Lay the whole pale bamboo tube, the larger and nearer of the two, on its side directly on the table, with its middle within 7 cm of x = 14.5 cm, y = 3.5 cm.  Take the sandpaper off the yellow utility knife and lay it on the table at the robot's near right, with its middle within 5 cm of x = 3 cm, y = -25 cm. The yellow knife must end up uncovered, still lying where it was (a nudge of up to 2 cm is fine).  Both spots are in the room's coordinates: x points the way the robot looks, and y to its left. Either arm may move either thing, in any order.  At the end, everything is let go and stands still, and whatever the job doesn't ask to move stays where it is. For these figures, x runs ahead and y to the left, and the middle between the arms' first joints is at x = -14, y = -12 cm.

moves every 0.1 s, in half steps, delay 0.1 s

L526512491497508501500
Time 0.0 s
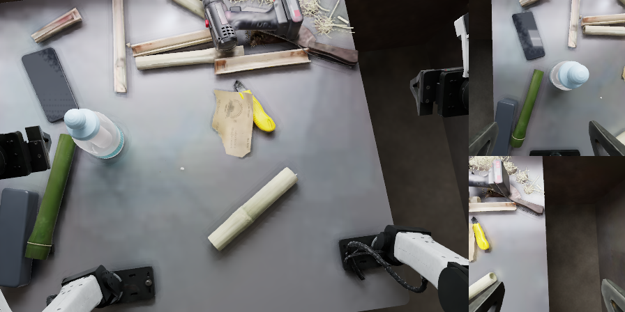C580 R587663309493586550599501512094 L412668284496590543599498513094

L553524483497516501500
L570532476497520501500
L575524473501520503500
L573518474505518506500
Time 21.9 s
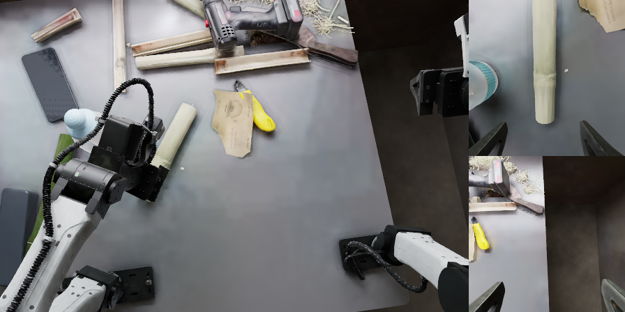C580 R587663309493586550599501512094 L456709278511597522590500456075

L495478494
L497476497
L498478499
L498484499
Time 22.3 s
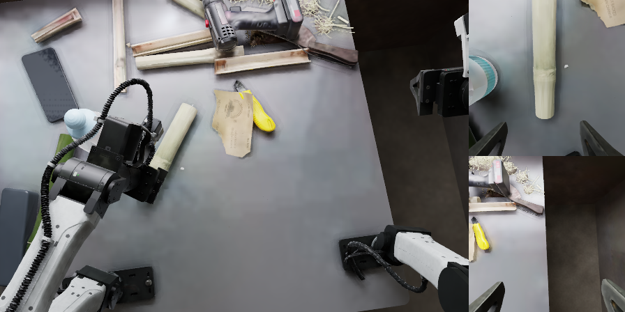C580 R587663309493586550599501512094 L455708277510597520590500456075

L498490499
L500494500
hold
hold
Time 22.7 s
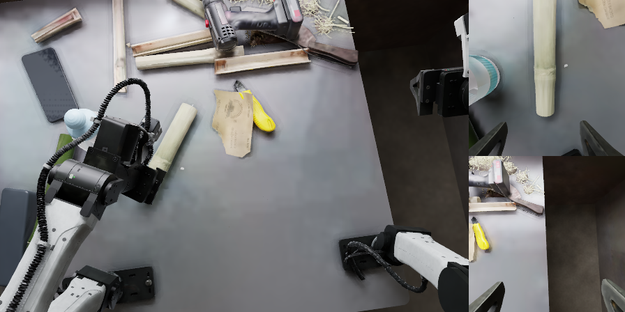C580 R587663309493586550599501512094 L455706277511597521590500456075

hold
R497504503
R484512510497500503500
R468526522494502506500
R445544535491504510500
R423566547488508511500
R406578553486514512500
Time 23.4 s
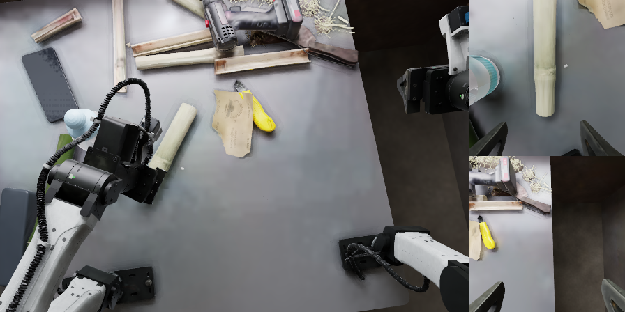C580 R580667311489588546599505514094 L455706277511597521590500456075

R390586550486518510500
R378592544488522511500
R365602529489524509500
R360606513489528509500
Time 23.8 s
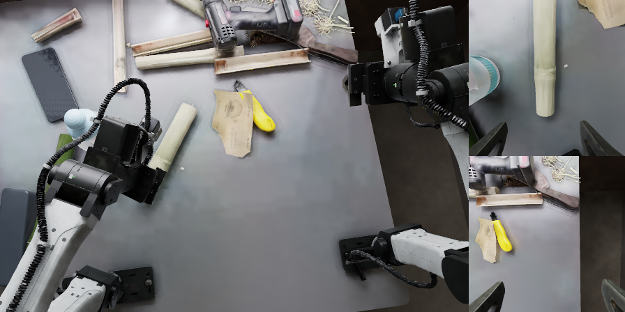C580 R560682315484592536598511513094 L455706277511597521590500456075

R357610495491530508500
R360610479494530505500
R369608463495530503500
R382602455497530503500
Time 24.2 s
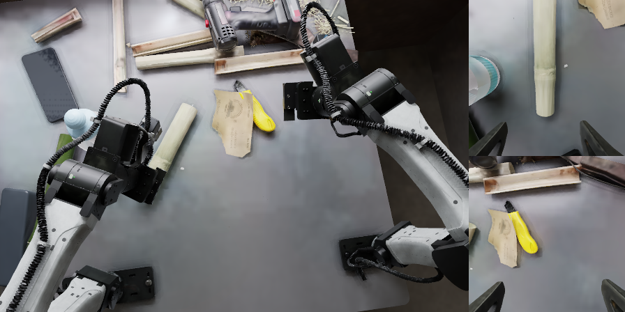C580 R535700310484595528599514508094 L455706277511597521590500456075

R400594450499530502500
R419586450502528501500
R437572453504526501500
R459558464504524499500
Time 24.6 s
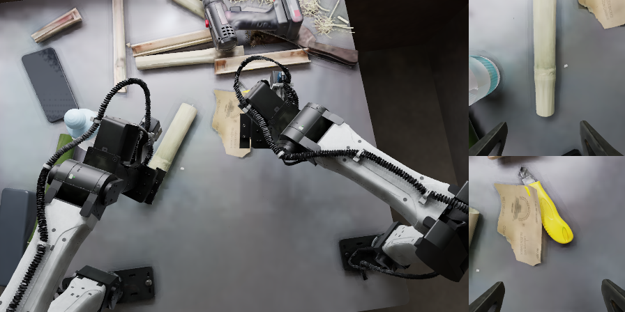C580 R517714298485596525599515501094 L455706277511597521590500456075

R478540483506520500500
R494524498507516498500
R505518506506512495500
R508516507504508495500
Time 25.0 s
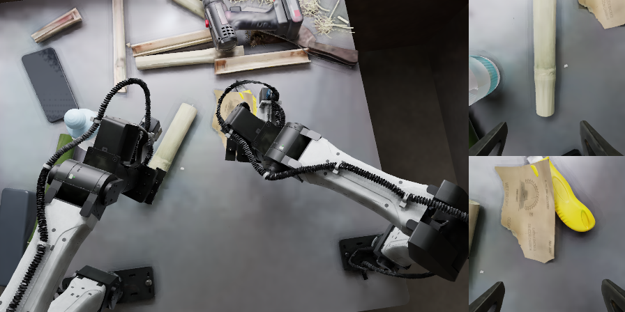C580 R512719294485595527598517495094 L455706277511597521590500456075

R509516505502506492500
R511516504502504492500
R512516502502504492500
R510514501502504492500
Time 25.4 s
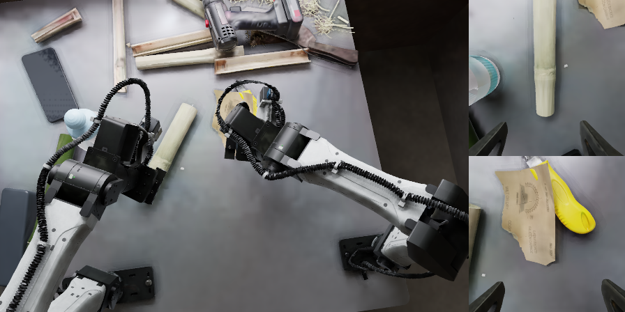C580 R512719295485595528598517493094 L455706277511597521590500456075

R506510500502502494500
R504506499
hold
hold
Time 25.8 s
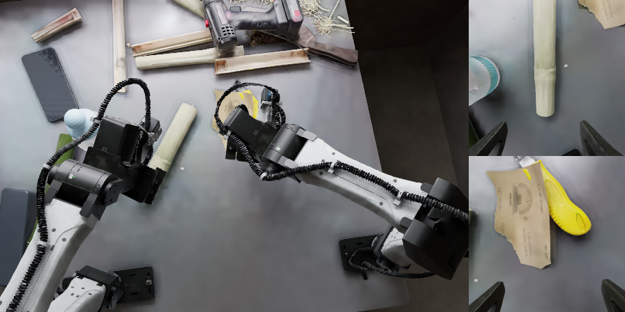C580 R513721295488595529599515492094 L455706277511597521590500456075

hold
hold
R496506505500500500484
R493516510500500500484
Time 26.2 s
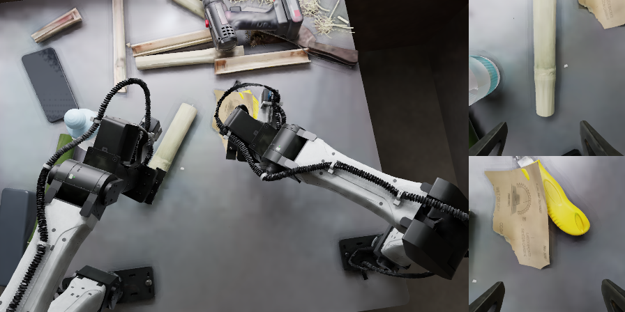C580 R513721295489595529599514492090 L455706277511597521590500456075

R489526515498500499476
R488532519499500497484
R487530523500500500476
R484526524502498501484
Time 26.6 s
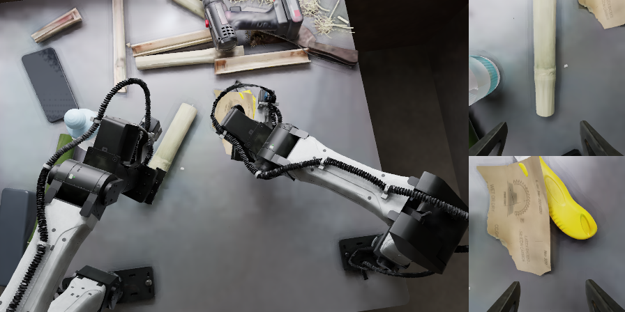C580 R512726296490595528599512492059 L455706277511597521590500456075

R483526526501498503482
R487528527501498503490
R490528526501498503495
R492524525
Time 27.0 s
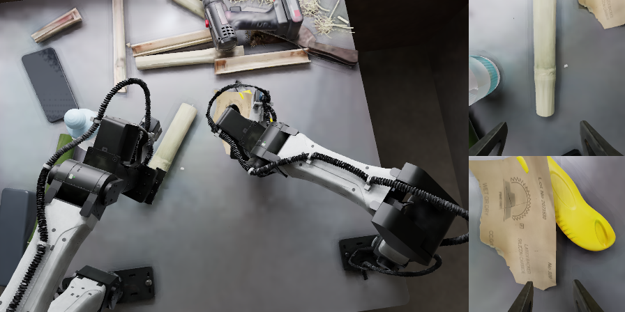C580 R510731298491595528599512491038 L455706277511597521590500456075

R494520519
R497518516
R500518513
R500520513
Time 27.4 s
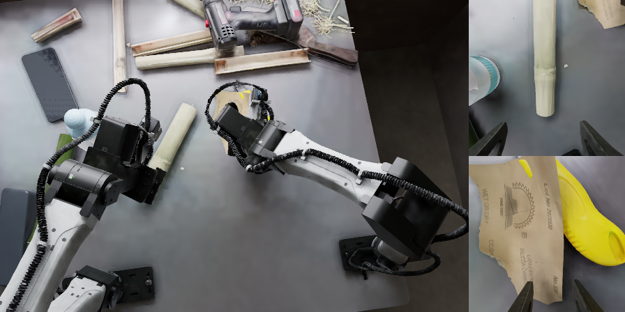C580 R509734300489595529599514491038 L455706277511597521590500456075

R502522513
R503520511
R503514509
R504510508
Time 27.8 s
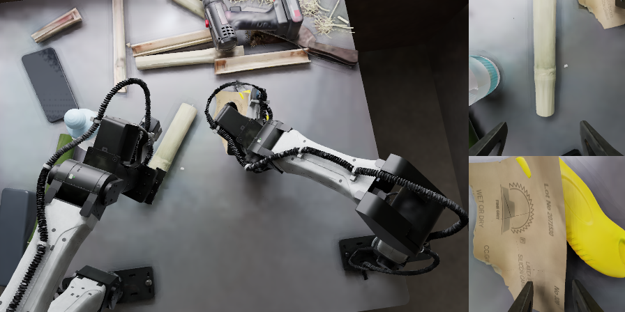C580 R508736301489595529599514491038 L455706277511597521590500456075

R504506508
R505506506
R505508506
R505506506
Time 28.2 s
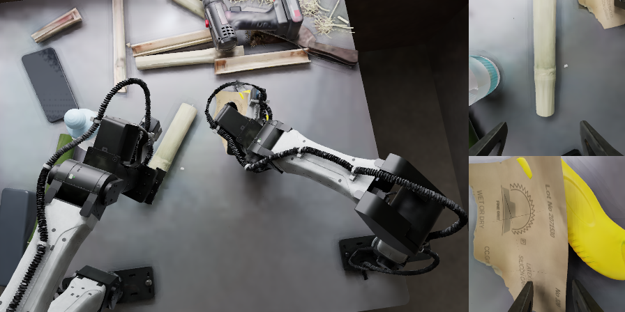C580 R508736301489595530599514491038 L455706277511597521590500456075

R505506506
hold
hold
R497500497
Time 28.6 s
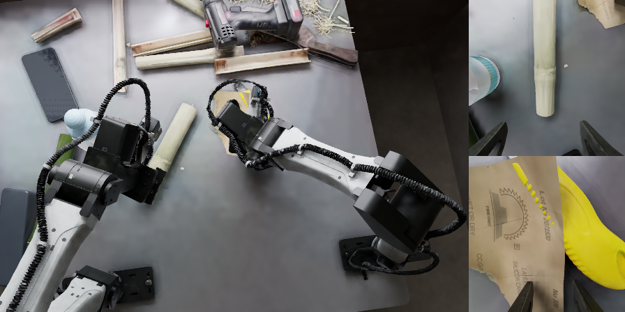C580 R509737302490595529599513492038 L455706277511597521590500456075

R497500497
R497500497
hold
hold
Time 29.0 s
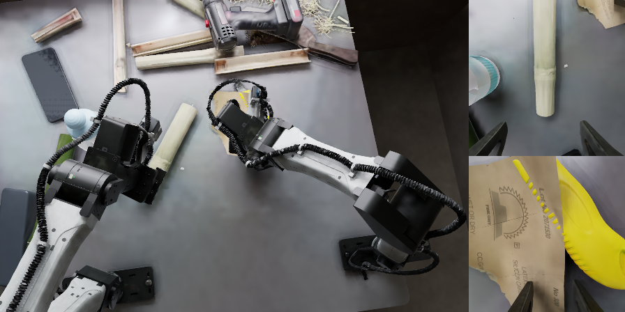C580 R509737302489595529599513493038 L455706277511597521590500456075

hold
hold
hold
R498500499500502500495
R498500499500502500495
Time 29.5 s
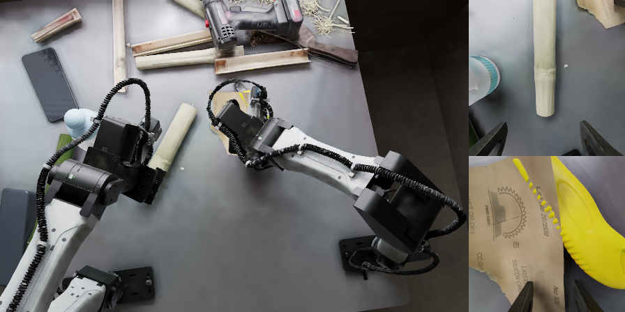C580 R509737302489595529599513493037 L455706277511597521590500456075

R500500500500502500490
R500498500500502500490
R500498500500500500490
R500498500500500500490
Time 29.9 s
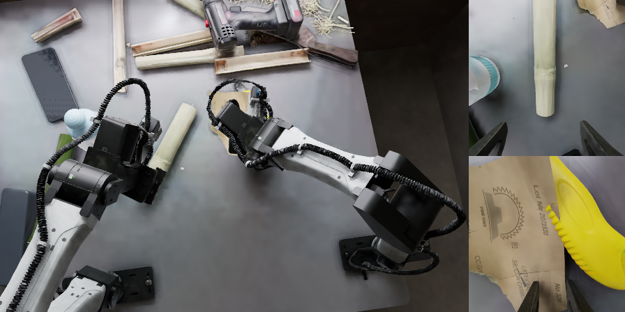C580 R509737302489595528599513493026 L455706277511597521590500456075

R500498500500500500490
R500500500501500498490
R500502500501502498490
R500502500501502498493
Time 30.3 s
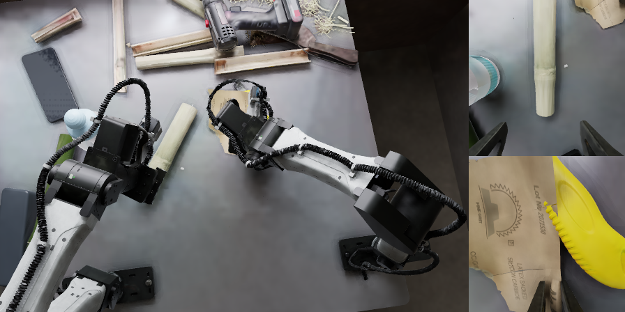C580 R509737302489595529599514493013 L455706277511597521590500456075

R502502501501502498494
R502502501501502498495
R502500501501502498495
R502500501500502500495
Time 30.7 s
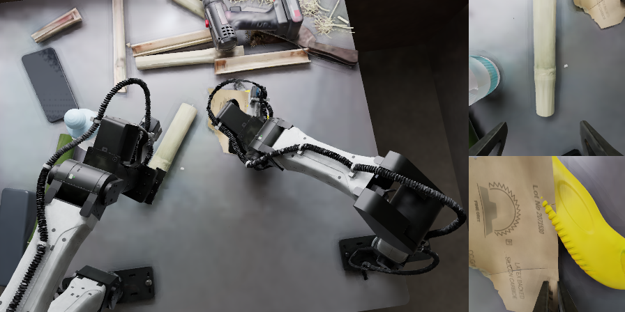C580 R509737302489595529599513493008 L455706277511597521590500456075

R497478495506502500505
R491456489513500498500
R486436483518500497500
R481416480521500500500
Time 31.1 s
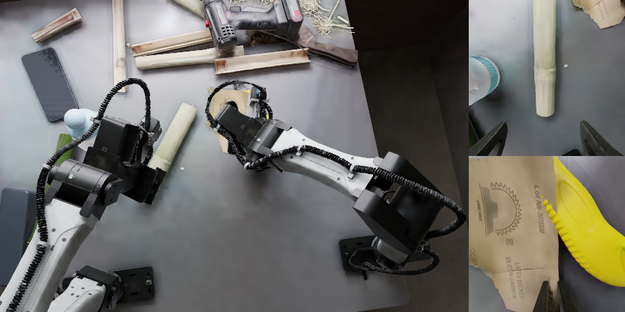C580 R508737301491595531599512492009 L455706277511597521590500456075

R489422488518500502500
R498430499515502505500
R505442506511502505500
R505450506509502505500
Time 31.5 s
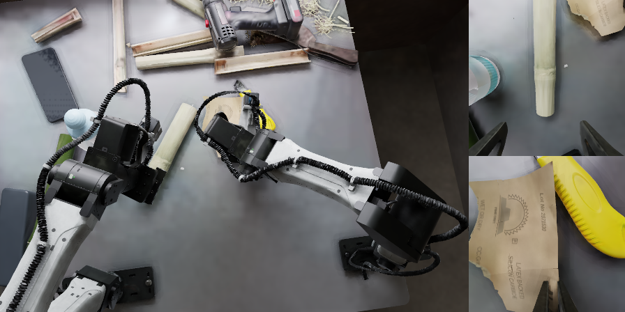C580 R506733298492593535599511494009 L455706277511597521590500456075

R503452505509502505500
R501452504508500507500
R498456506508500507500
R497468503506500506500
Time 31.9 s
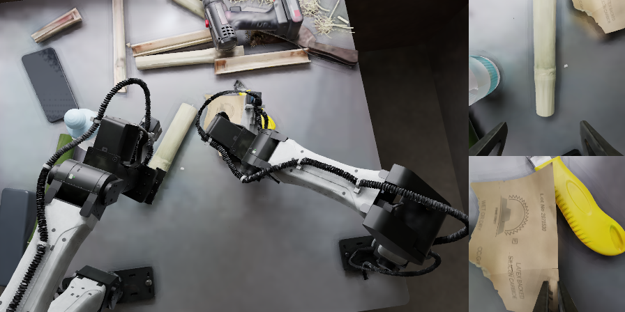C580 R507729299492592537599512493009 L455706277511597521590500456075

R497486501
hold
R499504497
R499504497
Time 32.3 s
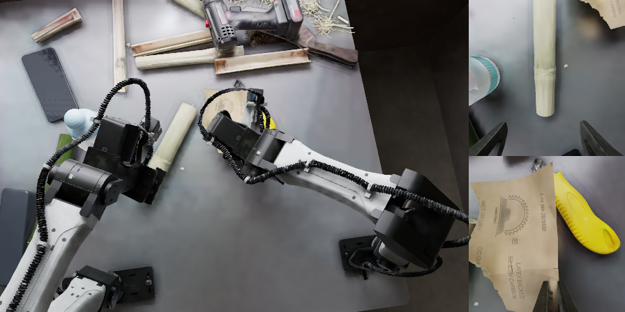C580 R506726299490591539599514493009 L455706277511597521590500456075

R499504497
R499504497
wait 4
R518504476
R538502453
R548502441
R553496439
R554498441
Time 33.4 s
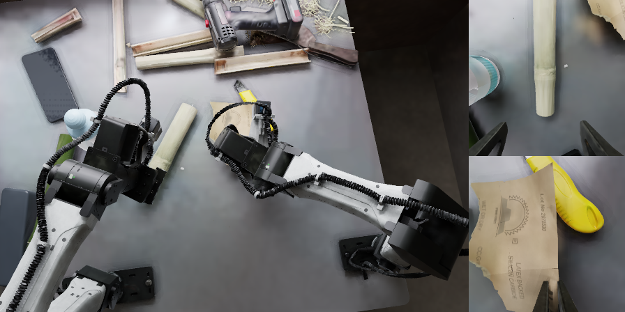C580 R511726292490592538599513495009 L455706277511597521590500456075

R559504437
R561508439498504499500
R565510440
R568514444
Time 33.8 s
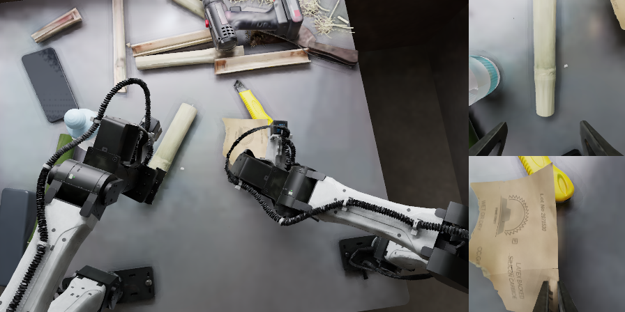C580 R519725281488592539599515495009 L455706277511597521590500456075

R578522445493504496500
R585528449491504495500
R586534453487504494500
R561528465489502495500
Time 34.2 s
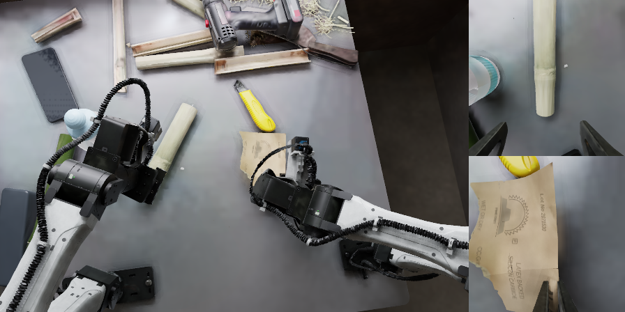C580 R530727274488592538599516494009 L455706277511597521590500456075

R551528465487500496500
R546528466487500496500
R551530464485498495500
R546526466487500496500
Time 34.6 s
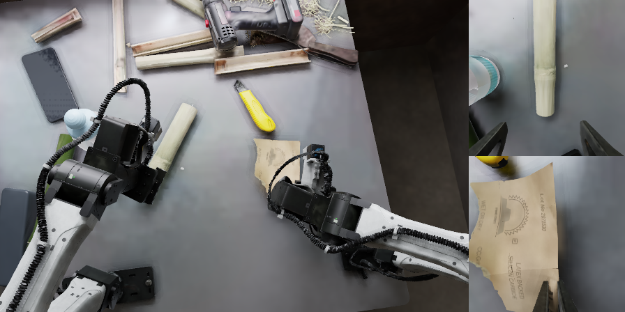C580 R537729270488592536599516493009 L455706277511597521590500456075

R541526471487500496500
R537526474487500496500
R535524475487500496500
R527526479487498494500
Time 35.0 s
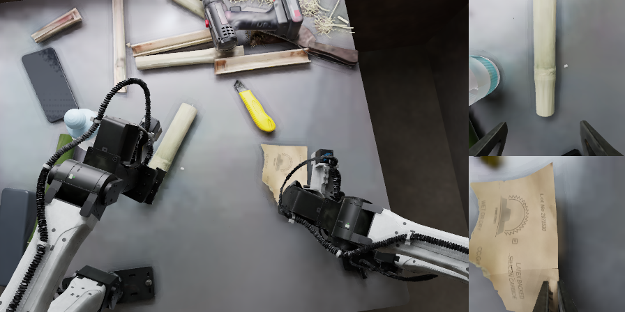C580 R541730268487593534598516493009 L455706277511597521590500456075

R520530481489498495500
R517534484489498495500
R515532486491500495500
R510526488492500498500
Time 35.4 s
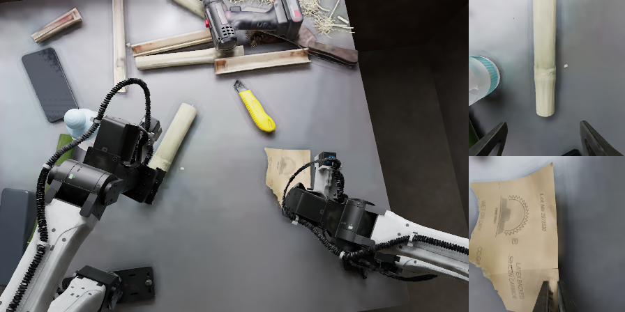C580 R543732266488594533599515493009 L455706277511597521590500456075

R507522492492500498500
R504520493492500498500
R502518492494500498500
R502518492494500498500
R502518492494500498500
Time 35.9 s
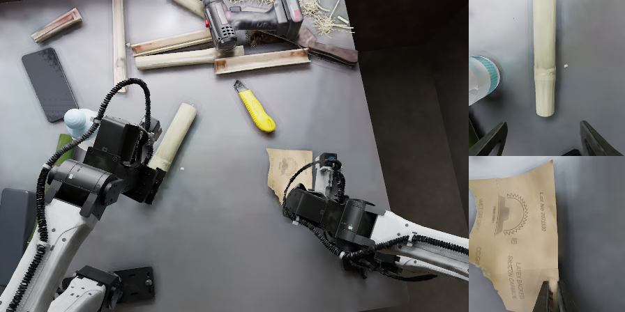C580 R544733266489594532599514493009 L455706277511597521590500456075

R504516493494500500500
R502510494
R501504498
hold
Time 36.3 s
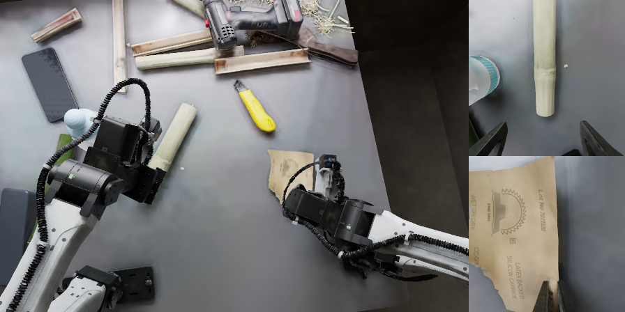C580 R544735265490595530599513493009 L455706277511597521590500456075

hold
R500500500501500498524
R500500500501500498524
R502500501501500498514
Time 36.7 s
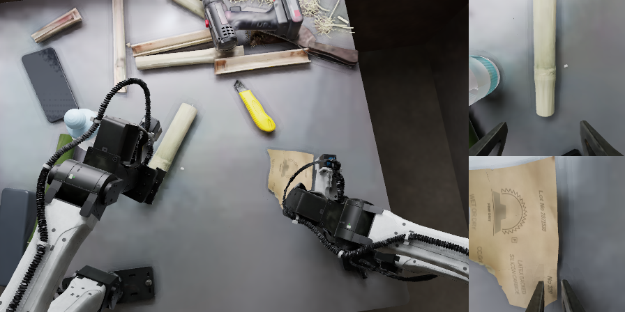C580 R544735265489595529599514492024 L455706277511597521590500456075

hold
hold
hold
R503460503500498500516
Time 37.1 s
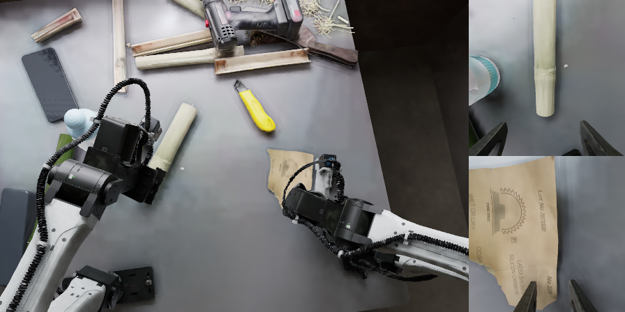C580 R544735265489595529599513492031 L455706277511597521590500456075

R505422504500498500516
R524384512502500501526
R548368515500498500518
R582380511498496493524
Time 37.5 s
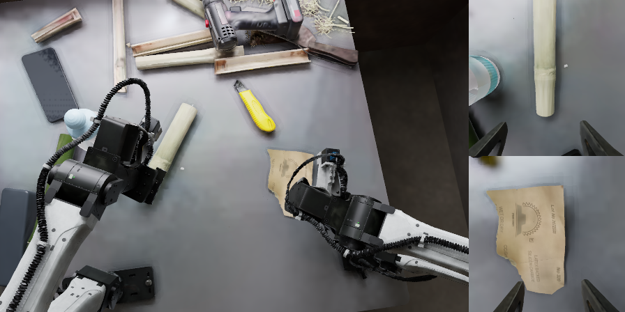C580 R543724268486594532598518490060 L455706277511597521590500456075

R599396506493492487515
R574436490492488485508
R546468481490486486500
R523492474491484489500
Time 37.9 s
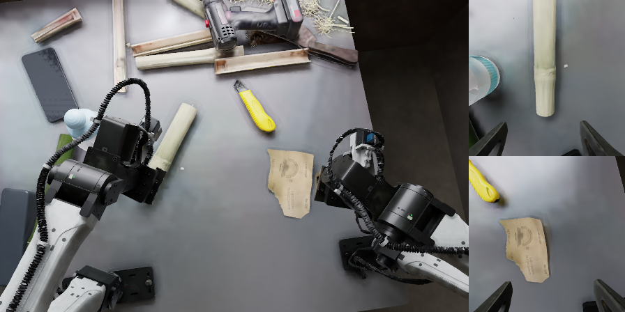C580 R554709272488593534597518486079 L455706277511597521590500456075

R512492481494488494500
R504490487497490497500
R503488490498492499500
R502488494
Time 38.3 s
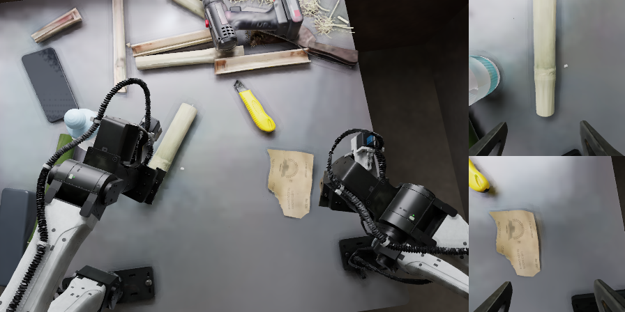C580 R556709270490595530599513490079 L455706277511597521590500456075

R499490496
R501494498
hold
hold
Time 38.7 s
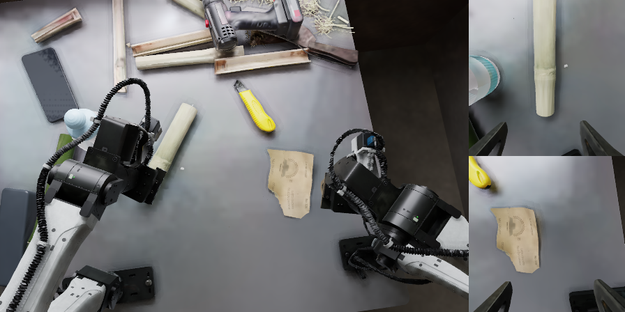C580 R556708269490595529599513492079 L455706277511597521590500456075

hold
hold
hold
hold
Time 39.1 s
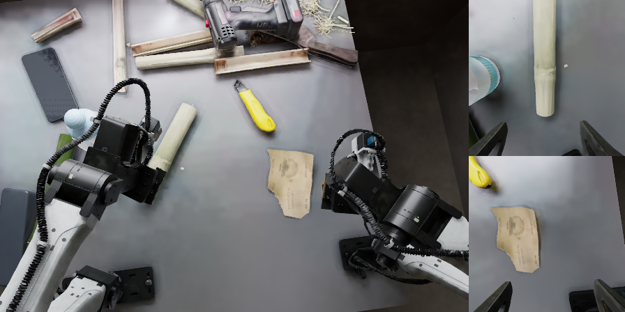C580 R556708269489595529599513492079 L455706277511597521590500456075

hold
hold
hold
hold
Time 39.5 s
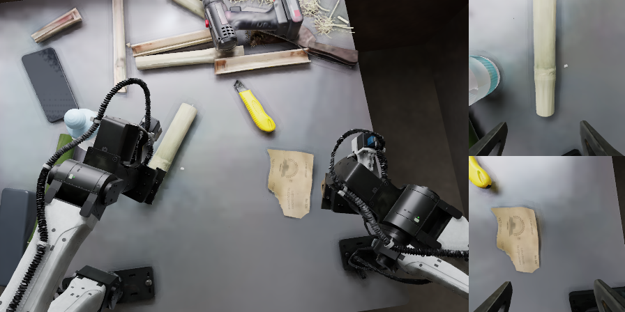C580 R556708269489595529599514492079 L455706277511597521590500456075

hold
hold
hold
hold
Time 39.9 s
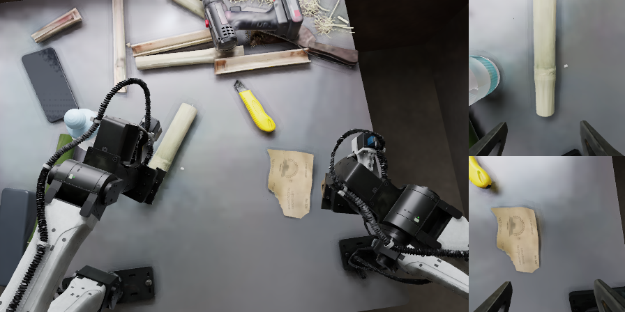C580 R556708269489595529599514492079 L455706277511597521590500456075

done
